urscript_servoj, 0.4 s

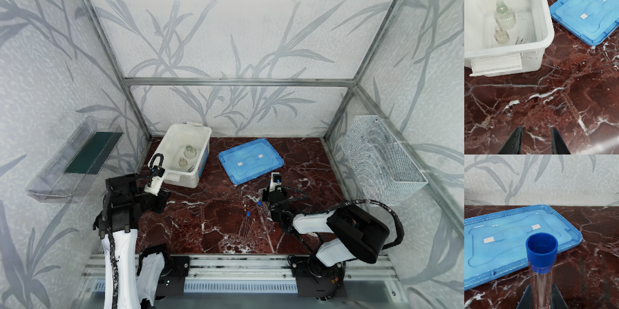R joints 45 85 20 47 43 11, 325 -149 123, 97 -1 -24, 0 -100 1, 14. L joints 14 41 58 -67 23 25, 196 283 252, 67 -24 -70, -34 -94 -1, 26. Camera -144 33 884, 64 0 -77, 0 -100 0
servoj([0.7777, 1.4830, 0.3502, 0.8264, 0.7523, 0.1985]) # right
rq_move(217) # right
servoj([0.2501, 0.7176, 1.0195, -1.1651, 0.4089, 0.4421]) # left
rq_move(185) # left

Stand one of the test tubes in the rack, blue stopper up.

servoj([0.7732, 1.5864, 0.3140, 0.9771, 0.7414, 0.1926]) # right
rq_move(226) # right
rq_move(184) # left
